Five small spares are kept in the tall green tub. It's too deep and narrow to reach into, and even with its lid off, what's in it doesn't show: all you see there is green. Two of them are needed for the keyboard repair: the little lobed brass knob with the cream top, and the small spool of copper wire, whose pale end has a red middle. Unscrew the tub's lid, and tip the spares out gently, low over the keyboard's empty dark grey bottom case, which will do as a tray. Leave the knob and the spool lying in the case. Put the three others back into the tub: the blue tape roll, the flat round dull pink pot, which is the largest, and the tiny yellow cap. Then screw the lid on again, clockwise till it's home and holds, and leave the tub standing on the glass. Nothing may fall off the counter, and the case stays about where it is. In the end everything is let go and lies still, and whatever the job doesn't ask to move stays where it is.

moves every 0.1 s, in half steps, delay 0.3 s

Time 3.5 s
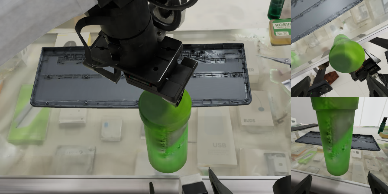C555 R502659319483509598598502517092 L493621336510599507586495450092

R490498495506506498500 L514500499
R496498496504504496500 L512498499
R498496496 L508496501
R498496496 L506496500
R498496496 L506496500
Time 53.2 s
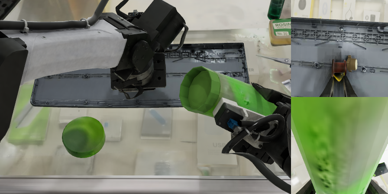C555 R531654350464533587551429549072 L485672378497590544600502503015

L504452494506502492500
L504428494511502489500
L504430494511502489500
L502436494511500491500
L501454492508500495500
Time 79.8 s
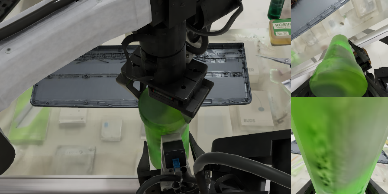C555 R498661337488505599599498512072 L498635336500600499585500447081

R510502503 L498472500504504496500
R510502503 L498472500504502494500
R510502503 L502460502509502491500
R510502503 L504450504511502487500
R510502503500504500521 L504428504515500481500
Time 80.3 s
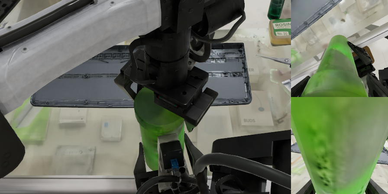C555 R496660337484505599599499516072 L497638336496600496583501444091

R506502502498504500521 L502410502518500475500
R506504502498502498514 L496402500520500473500
R504506502 L490404497520500473500
R505508490 L474424494515500481500
R505508480 L458444491511500487500
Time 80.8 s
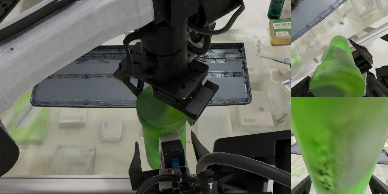C555 R497660337486505599599500514091 L498631336503600501583498444091

R509506458 L447464489508500493500
R514504441 L444474490506498494500
R515504453 L458480497506498494500
R521502459 L464480498506498494500
R522504461 L466482498506498494500
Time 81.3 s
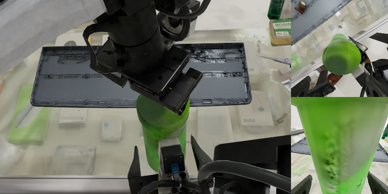C555 R497660332485506599599499515091 L491622333509599506582496443091

R521504457 L464482498504498496500
R518502465 L468482500506498494500
R518500473 L470482498506498496500
R517498479 L472484498506498496500
R515496481 L472484500506498496500
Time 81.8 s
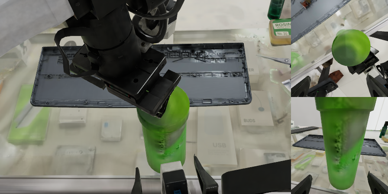C555 R498659324485506599599499515091 L486621332510599507582496443091

R515496483 L472486500504498496500
R515496483 L472484500506498496500
R515496483 L474484500506498496500
R513498487 L480484501506498494500
R512502493 L486486503504498496500
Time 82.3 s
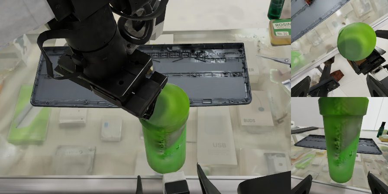C555 R499658320486506599599498514091 L482621331510599507582496443091

R510506497 L490488503504498496500
R510506497 L490490503504498496500
R510508497 L490490503504498496500
R508508497 L490490503
R508506499 L494490502
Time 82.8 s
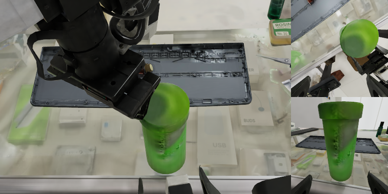C555 R499656319487506599599501513091 L481620331511599507582496443091

R506504498 L496492502
R504504498 L498498500
hold
hold
hold
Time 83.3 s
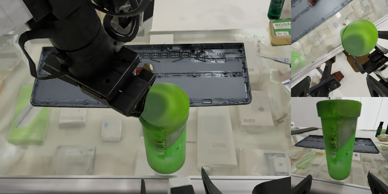C555 R500657318486506599599499514091 L480619331512599509582495443091

hold
hold
hold
hold
hold
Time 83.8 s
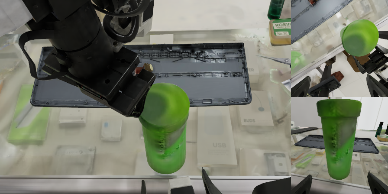C555 R500657318486506599599499514091 L480619331512599509582495443091

hold
hold
hold
hold
hold
